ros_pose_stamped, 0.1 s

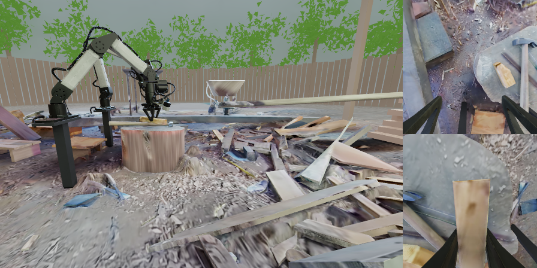R 380 -88 256, 7 -8 -99, -41 -91 4, 39. L 307 266 396, 34 -1 -94, 11 -99 5, 93. Camera 523 -1158 404, 12 97 -22, 99 -12 0
right_pose: {position: {x: 0.3802, y: -0.0879, z: 0.2562}, orientation: {x: 0.977, y: -0.208, z: 0.041, w: 0.031}}
right_gripper: {position: 0.0391}
left_pose: {position: {x: 0.3069, y: 0.2662, z: 0.3959}, orientation: {x: 0.984, y: 0.056, z: 0.171, w: 0.014}}
left_gripper: {position: 0.0931}

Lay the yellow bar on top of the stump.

right_pose: {position: {x: 0.3857, y: -0.0882, z: 0.2315}, orientation: {x: 0.975, y: -0.209, z: 0.055, w: 0.043}}
right_gripper: {position: 0.0000}
left_pose: {position: {x: 0.3067, y: 0.2660, z: 0.3959}, orientation: {x: 0.984, y: 0.055, z: 0.170, w: 0.014}}
left_gripper: {position: 0.0937}
